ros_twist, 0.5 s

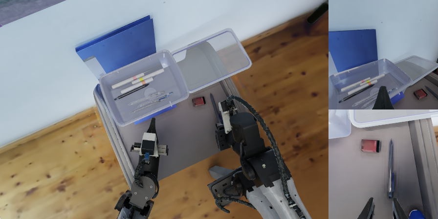R 197 -253 77, 52 -7 -85, -18 -98 -3, 27. L 295 -59 177, 83 -56 -1, -56 -83 0, 0. Camera 206 -47 864, 15 -8 -98, -47 -88 0

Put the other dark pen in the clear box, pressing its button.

right_twist: {linear: {x: 0.001, y: 0.000, z: 0.000}, angular: {x: -0.01, y: -0.01, z: -0.01}}
right_gripper: {position: 0.028}
left_twist: {linear: {x: 0.000, y: 0.000, z: 0.000}, angular: {x: 0.00, y: 0.00, z: 0.00}}
left_gripper: {position: 0.000}
